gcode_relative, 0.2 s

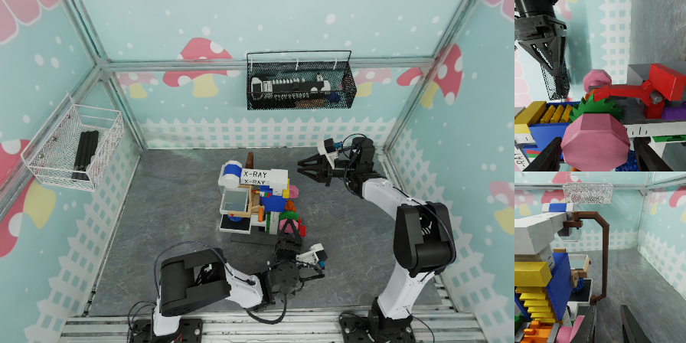R 414 -99 263, 12 99 -6, 99 -12 0, 25. L 246 -49 170, 99 -12 -1, 0 8 -100, 71. Camera -121 48 892, 63 -1 -77, -1 -100 0

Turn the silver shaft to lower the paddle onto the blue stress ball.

T1 G91 G1 X0.0 Y0.0 Z0.0 A0.0 B0.0 C0.0 S24.1
T2 G91 G1 X0.5 Y0.0 Z0.2 A0.0 B0.0 C0.0 S71.7
